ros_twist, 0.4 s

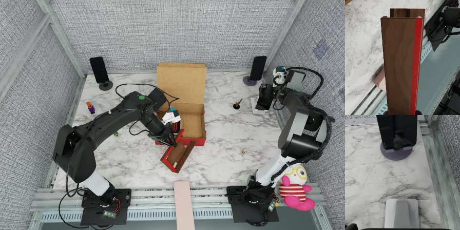R 463 -469 147, 75 -10 -65, -11 -99 2, 88. L 165 26 174, -39 -59 -71, -39 -59 70, 18. Camera -144 30 856, 55 -1 -84, -2 -100 0

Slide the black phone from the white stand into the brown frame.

right_twist: {linear: {x: 0.000, y: -0.001, z: 0.000}, angular: {x: 0.00, y: -0.01, z: 0.00}}
right_gripper: {position: 0.082}
left_twist: {linear: {x: 0.000, y: 0.000, z: 0.000}, angular: {x: 0.00, y: 0.00, z: 0.00}}
left_gripper: {position: 0.000}
